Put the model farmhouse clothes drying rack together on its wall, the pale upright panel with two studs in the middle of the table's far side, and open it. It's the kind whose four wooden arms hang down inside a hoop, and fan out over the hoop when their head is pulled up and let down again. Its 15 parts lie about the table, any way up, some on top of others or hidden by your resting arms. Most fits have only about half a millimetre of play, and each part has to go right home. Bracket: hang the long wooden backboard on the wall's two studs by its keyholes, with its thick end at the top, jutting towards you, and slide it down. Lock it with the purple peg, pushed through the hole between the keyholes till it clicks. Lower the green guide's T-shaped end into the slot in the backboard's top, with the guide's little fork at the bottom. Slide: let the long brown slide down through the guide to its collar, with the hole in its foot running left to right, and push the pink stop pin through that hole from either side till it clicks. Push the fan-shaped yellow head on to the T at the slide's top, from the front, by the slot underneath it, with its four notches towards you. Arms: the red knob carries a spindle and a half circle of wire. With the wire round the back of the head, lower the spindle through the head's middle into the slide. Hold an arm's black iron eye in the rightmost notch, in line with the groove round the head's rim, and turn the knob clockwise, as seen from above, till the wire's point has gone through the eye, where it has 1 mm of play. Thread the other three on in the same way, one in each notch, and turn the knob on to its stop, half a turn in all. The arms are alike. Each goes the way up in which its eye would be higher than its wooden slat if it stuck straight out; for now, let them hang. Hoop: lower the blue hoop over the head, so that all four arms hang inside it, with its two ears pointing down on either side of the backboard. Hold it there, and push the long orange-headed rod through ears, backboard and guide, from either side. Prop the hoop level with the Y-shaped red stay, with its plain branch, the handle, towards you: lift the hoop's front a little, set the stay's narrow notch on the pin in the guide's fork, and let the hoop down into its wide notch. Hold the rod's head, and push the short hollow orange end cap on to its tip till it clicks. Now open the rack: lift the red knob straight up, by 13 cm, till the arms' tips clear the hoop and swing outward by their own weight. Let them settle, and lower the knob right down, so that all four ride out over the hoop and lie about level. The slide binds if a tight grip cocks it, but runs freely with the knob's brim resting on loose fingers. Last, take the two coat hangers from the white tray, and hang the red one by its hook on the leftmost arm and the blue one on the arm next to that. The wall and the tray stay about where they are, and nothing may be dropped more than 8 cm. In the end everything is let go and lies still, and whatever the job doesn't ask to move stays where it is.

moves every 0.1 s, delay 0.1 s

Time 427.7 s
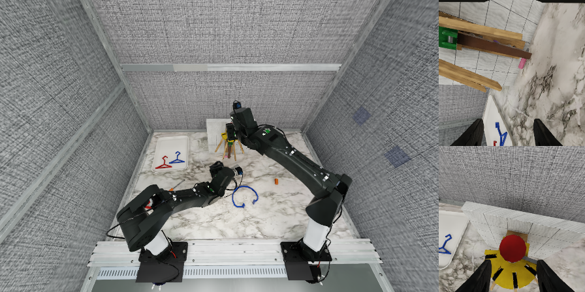C550 R514613382483551584598497521051 L500663357504546589534583455050

L503523465467477491486
L504530460463476491500
L508533454458475490500
L512531450455473488500
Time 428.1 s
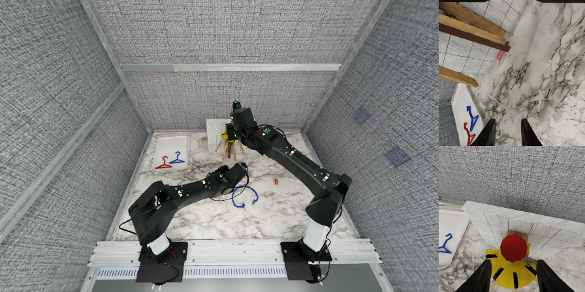C550 R514613382483551584598497522051 L505667351496570572554562443029

L516528447452472487500
L517526445451471487500
L516523449453473488500
L514521454456474490500
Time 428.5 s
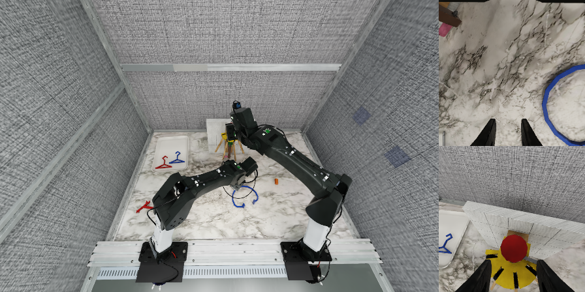C550 R514613382482551584598497522051 L517676341498595531578521441029

L506515465466479494500
L502509474475484497500
L497501480484490499500
L496496485489495501500
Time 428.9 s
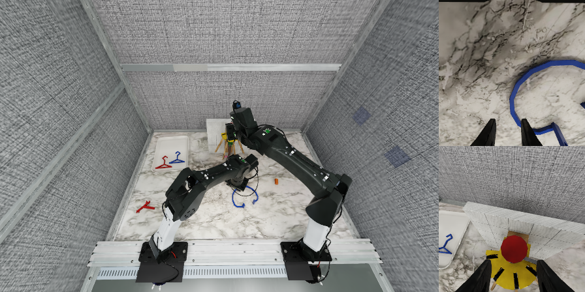C550 R514613382482551584598497522051 L520682336502600508587502452029

L495495489493497502500
L495495492495498503500
L494496493496498503500
L494496493496499503500
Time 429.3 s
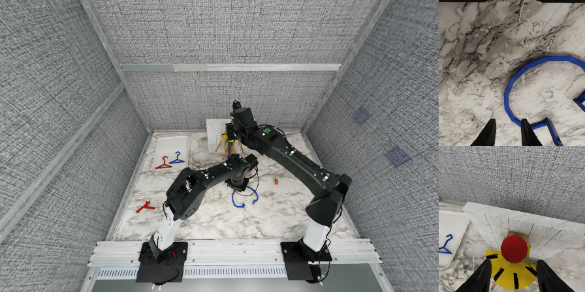C550 R514613382482551584598497522051 L520682334503600503589498454029

L494497494497499503500
L494498495497499503500
L496499497
L497500498
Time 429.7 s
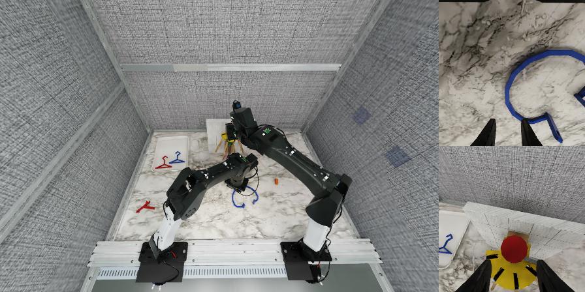C550 R514613382482551584598497522051 L519681333501600500589499455029

hold
hold
hold
hold
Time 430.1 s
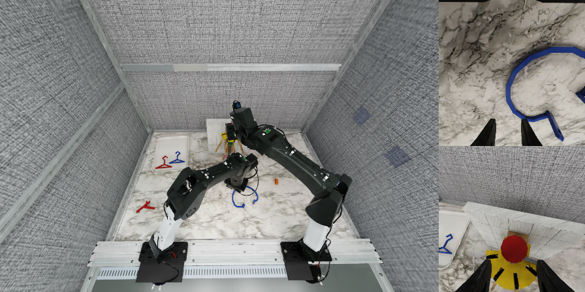C550 R514613382482551584598497522051 L519681332500600500589499455029

L503510503501500498500
L505519505502500498500
L502527503
L499532501500500500500
L499526500
L500519501
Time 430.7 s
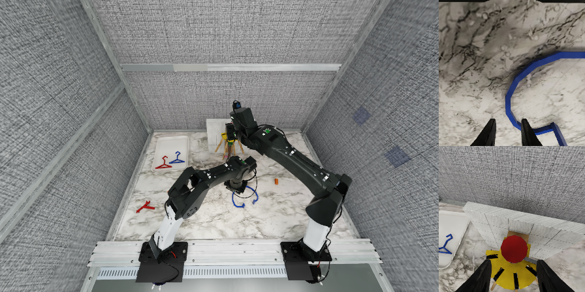C550 R514613382482551584598497522051 L518687332500600499589499455029

L501513502
L502510501
L501510500
L499511499
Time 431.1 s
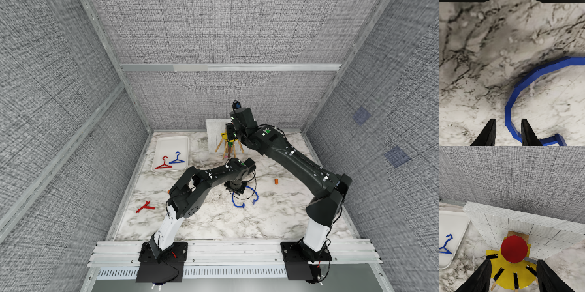C550 R514613382482551584598497522051 L519690333501600500590499456029

L498511498499501501500
L498510498
L499507499
L499505499
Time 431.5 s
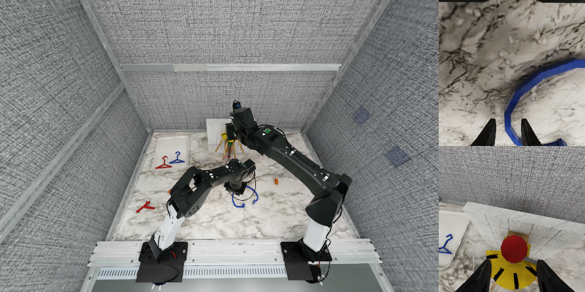C550 R514613382482551584598497522051 L519692333501600500590499456029

L500503500
L500503500
L500503499
L499503499
L499503499
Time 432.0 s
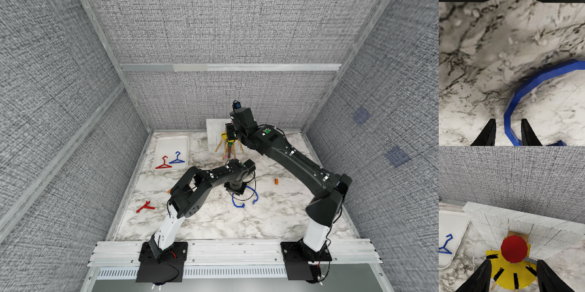C550 R514613382482551584598497522051 L519693333501600500590499456029

L499502499
hold
L500500500500500500471
L500500500500500500471
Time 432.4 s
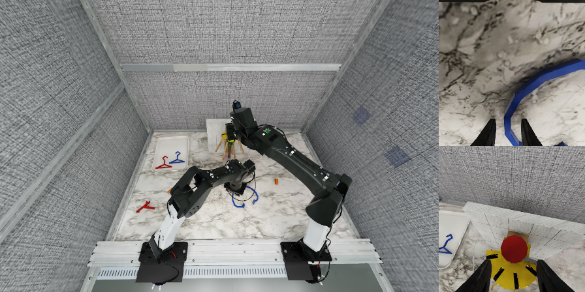C550 R514613382482551584598497522051 L519693333501600500589499455020

L500500500500500500490
L500500500500500500494
L500500500500500500494
L500500500500500500494
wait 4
R508501480493496504488
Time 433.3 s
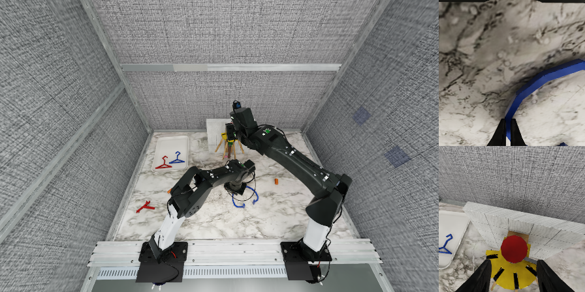C550 R514613382482551584598497522051 L519693333501600500589499455007

R515502459486492507488
R526499440483486511493
R534488431484482516500
R538496431486478518500 L497500497499500501494
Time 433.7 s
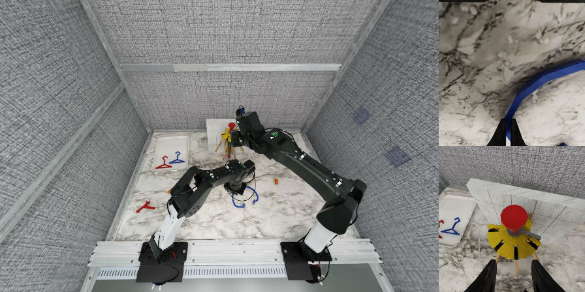C550 R521617368471561574595507531039 L519693333501600500589499455007

R533509434486475518500 L494500495498500503494
R528528438485471516500 L497488500501502501494
R523536441486469516500 L499475504504504500494
R520536443488468516500 L504458515513512497494
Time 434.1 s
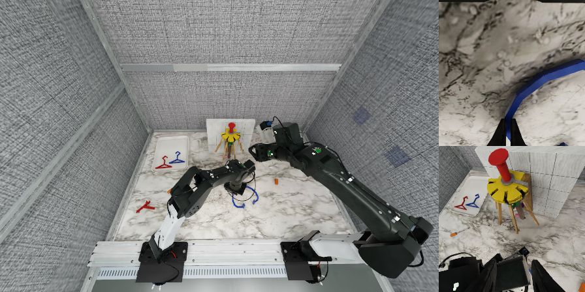C550 R536623352453565559587525543039 L518693333501600499589499454007

R519530442491468517500 L510441525523518492494
R516521449494472518500 L514424534534525487494
R516518453495475517500 L515415537541530484494
R509514465496482515500 L514415536544533484494
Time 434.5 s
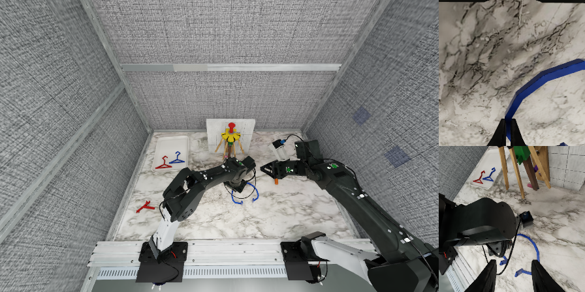C550 R547636338434564539573542554039 L519682337507599515580503440007

R503511475497487513500 L516419537545534484494
R492507483498490510500 L518420536546534484494
R485504489499492507500 L518418537547534482494
R484500492501493506500 L513418536545531483495
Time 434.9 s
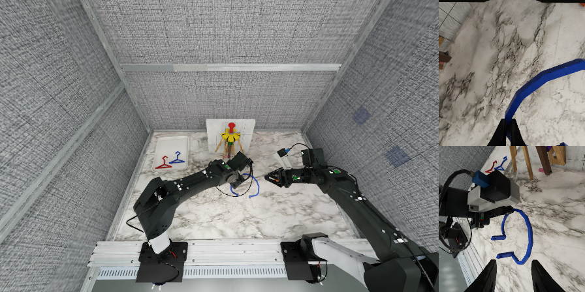C550 R550643332425559530564551558039 L520665344529586542557519420007

R485499494501494505500 L510419533543528483494
R490498494499496504500 L509430526535521485494
R493496495499497504500 L507443518527516488494
R494496495499498504500 L510454510519511490494
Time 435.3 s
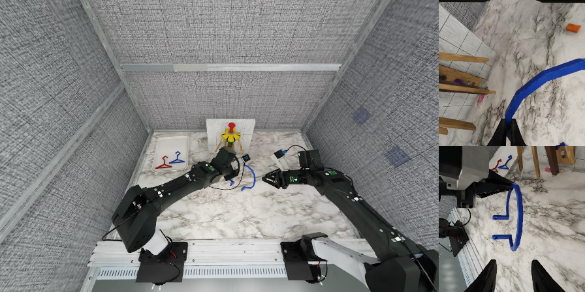C550 R547644332423557529561551561039 L518652353548567556541539418007

R495496495499497503500 L510461505514507491494
R495496494498497503500 L509465502511504491494
R495496494498497503500 L507467502509503492494
R495496495499498503500 L506468501509502492494
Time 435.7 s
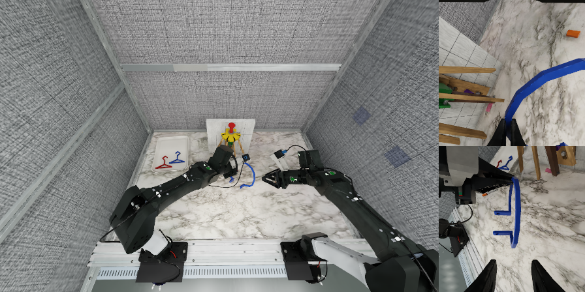C550 R547644331422556528560552561039 L519650354553563557536544418007

R497497496 L506467501508502492494
R499498497 L506470502507501492494
R500499498 L505480501505501495494
L503492501502500497494
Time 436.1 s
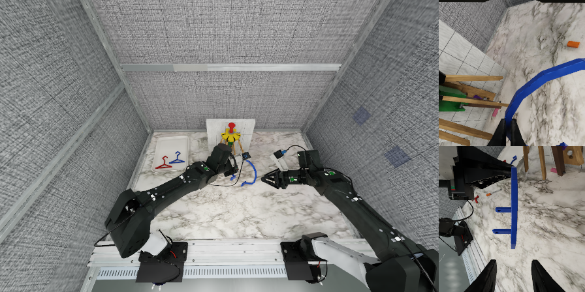C550 R546643331421555527558553562039 L520642354558555561538548421007

L502498501
hold
hold
hold
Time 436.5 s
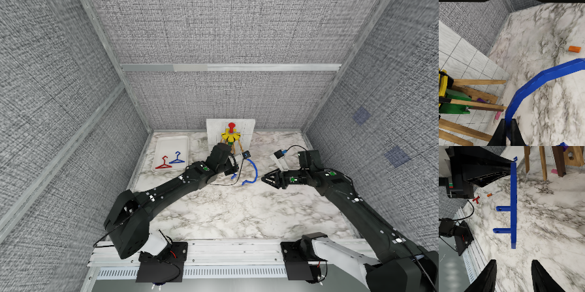C550 R546642330421555527558553562039 L520642355558554561538548421007

hold
hold
hold
hold
hold
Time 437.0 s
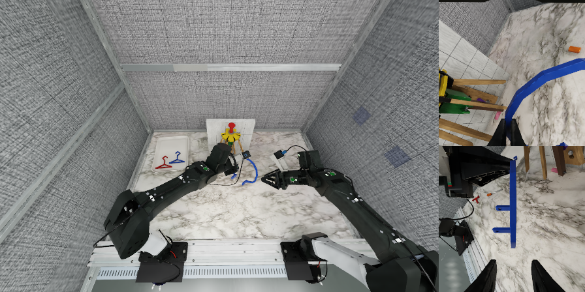C550 R546643330421555527558554561039 L520642355558554561539547421007

R496502505501501500500
R491504510502502500500
R485507511
R483509513503502499500
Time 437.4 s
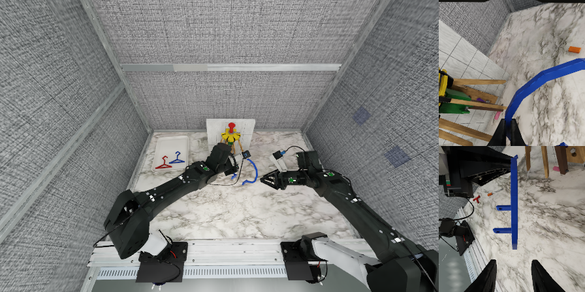C550 R544644330420555526557555561039 L520642355558554561539547421007

R485510513502502499500
R487510512502502499500
R491507511502502499500 L500502500
R494505509502501499500 L500503500
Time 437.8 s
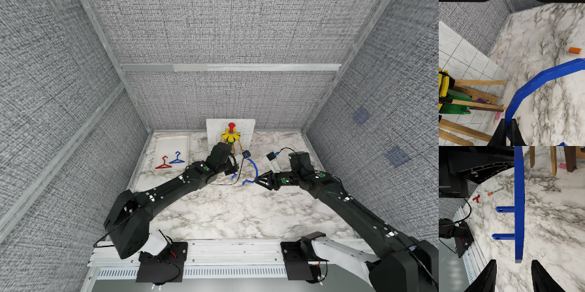C550 R539647330420555525557555561039 L520641355558553561539547421007

R497502510503502499500 L500503500
R498502509503502499500 L500502500
R499502508502501499500 L500502500
R499501507 L499502500
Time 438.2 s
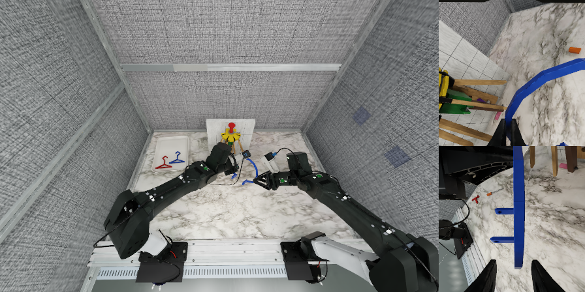C550 R538648331420555525557555561039 L520641355558554561539547421007

R499501507
R500500507503501499500
R500499506503501499500
R499499504
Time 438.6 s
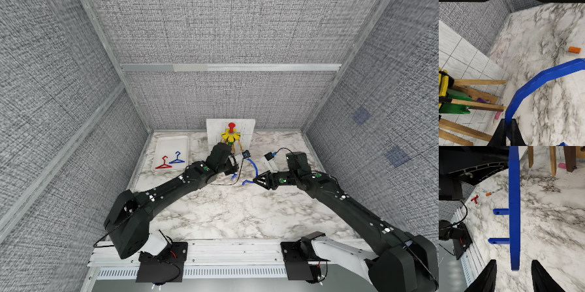C550 R538648332421556526558554561039 L520641355558554561539547421007

R499499503
hold
hold
hold
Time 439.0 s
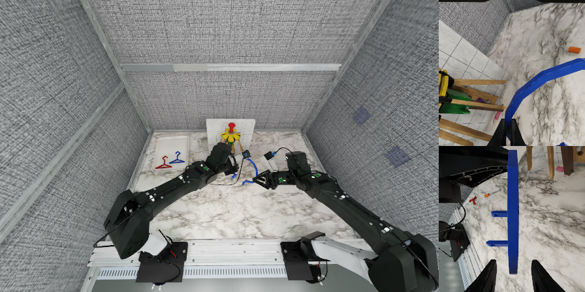C550 R538648333421556527558553561039 L520641355558554561539547421007

hold
R500499500500500500461
R500499500500500500461
R500499500500500500484
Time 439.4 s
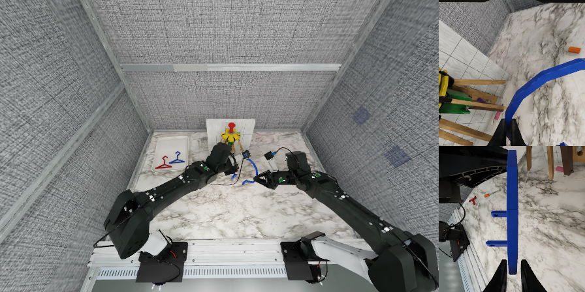C550 R538648333421556527558553562007 L520641355558554561539547421007

R500499500500500500495
R500499500500500500495
R500499500500500500495
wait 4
L500501500500500501514
L500501500500500501514
L500501500500500500511
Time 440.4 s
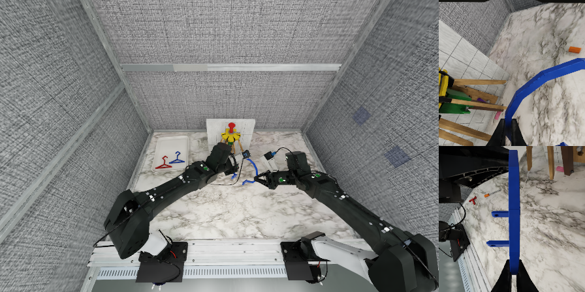C550 R538648333421556527558553562007 L520641355558554561539547421013

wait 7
L494498494499500501500
L489495487
R501499502503499499495 L480491480498501500500
R501498505506499498495 L473484475498501497500
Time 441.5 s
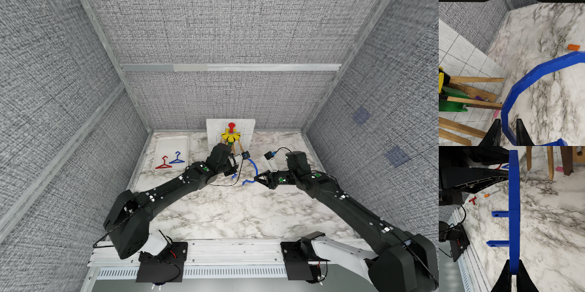C550 R538648332421556527559553561007 L518643353557556560538547420019

R497489510519495496495 L460489474497500494517
R494481514531491493495 L449502476494499493517
R489471516544487491495 L438520477491498493508
R486461517552485491495 L435528476489499493500
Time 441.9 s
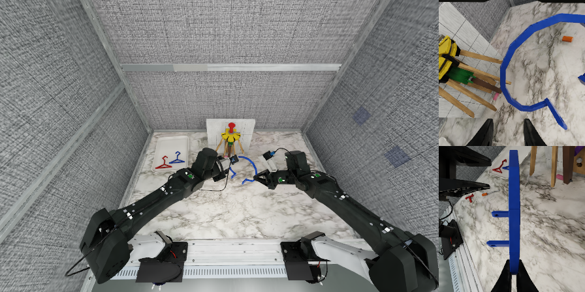C550 R537647334422555530557541571007 L505643347557556560542543420035

R485455518557484490495 L436531475489500493500
R485453518559484490495 L439529474490501492500
R485453519560485490495 L443528474492502492500
R486453520560486490495 L446528473492503493500
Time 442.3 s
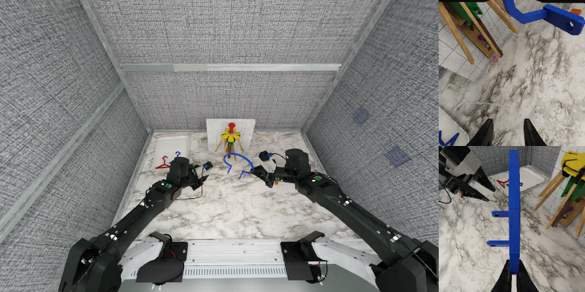C550 R531635337420543542541489590007 L477657342554560559554529421035

R488454522561487489495 L450527474493504493500
R490454524562488489495 L453525474494505493500
R492457528562490488495 L455525474494505494500
R494460530561491487495 L457526474494505494500
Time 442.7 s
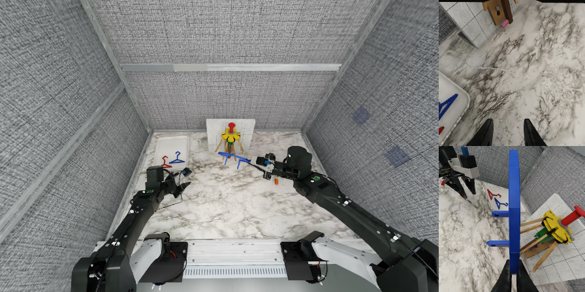C550 R528626342417529548527444579007 L457666338552562558560521423035

R496462531561492487495 L457529474493505493500
R498462531562493488495 L456530474493504493500
R500466530557494489495 L454525478494502491500
R502470529552495489495 L451518484496500491500
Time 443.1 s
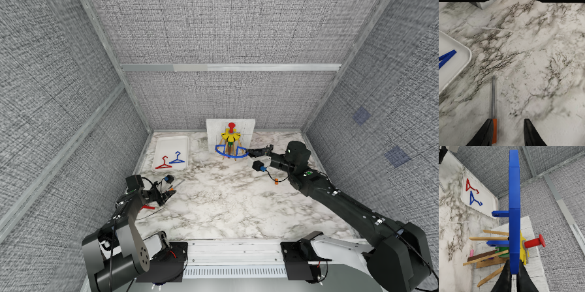C550 R526619352416514552510409541007 L437679331552567553566507426035

R502476523540496492495 L461509491499500492500
R503481517530498494495 L473504494501500493500
R502486508519499497495 L493496496502502494500
R502489503512499499495 L503491498502503494500
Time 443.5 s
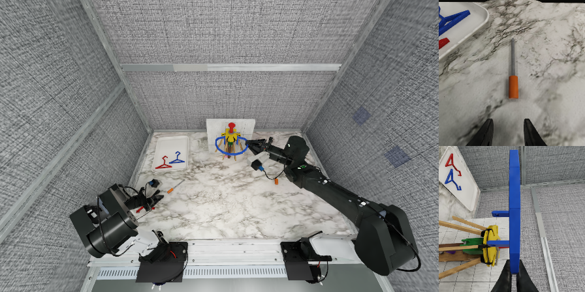C550 R526615359414504551501400508007 L422686329551568552570501429035

R502492502508500500495 L507488499502502494500
R503494503506501500495 L507488499502501494500
R503496503504501500495 L507489499502501493500
R503497503503501501495 L507489500502501493500
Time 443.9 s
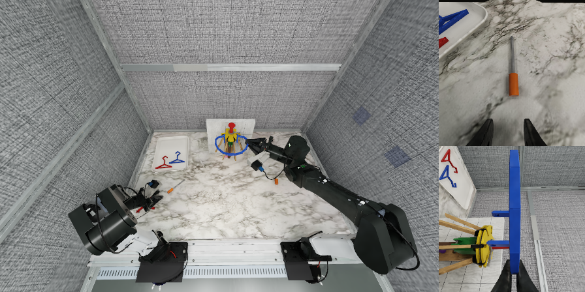C550 R526614359413501550500400502007 L421686328552568552569502428035

R503497503 L506491500501500494500
R502499502 L505494499500500496500
L504497498499500497500
L502499499
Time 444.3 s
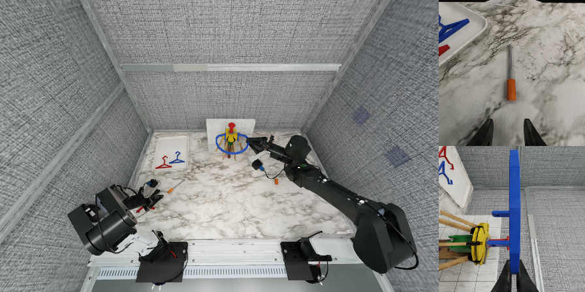C550 R527613360414499551500400499007 L423684328556565552569500427035

R500502500
R500503500
R500503500
R500503500
R500503500
R500503500
R500502500
R500502500 L499500501494497504500
R500502500 L500501501488495507500
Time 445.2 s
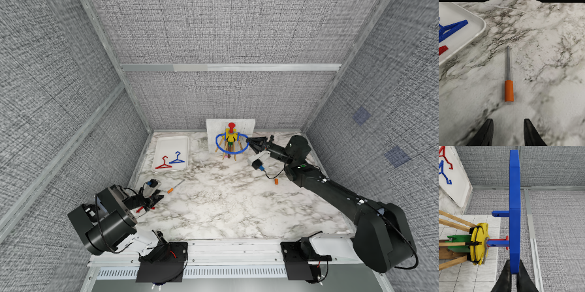C550 R527613360414499551501400498007 L423684328557564552569498427035

R500502500 L501498502489496509500
R500502500 L501495504492498509500
L498497502495498507500
R500502500 L497500501496498505500
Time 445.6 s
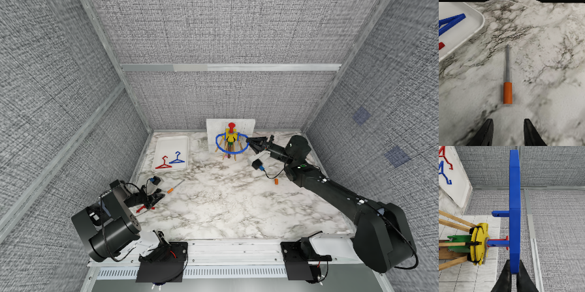C550 R527613360414499551501400499007 L424682329552571548570496429035

L497501499497498504500
L498501500498499504500
L498500500499500504500
R500502500 L499500500500500504500
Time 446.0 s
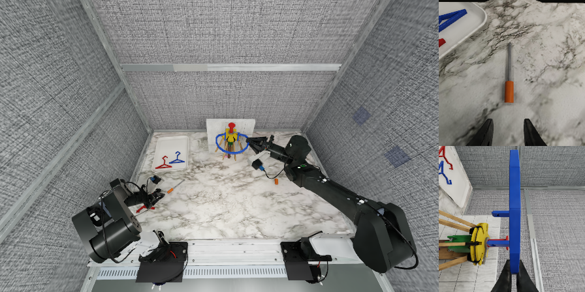C550 R527613360414499551501400499007 L424683329551572547572495430035

R500502500 L498500500500500503500
hold
L500502499
hold
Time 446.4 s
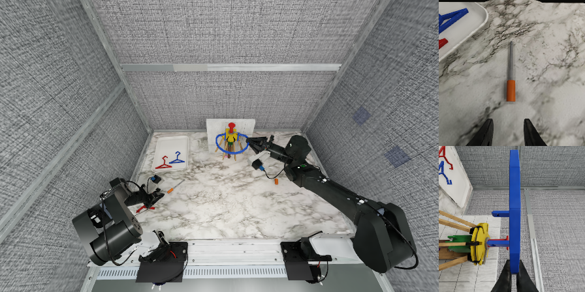C550 R527613360414499551501400499007 L423682329548574547572497430035

hold
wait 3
L503507508501499500500
L504514516503498501500
L509520516502499500500
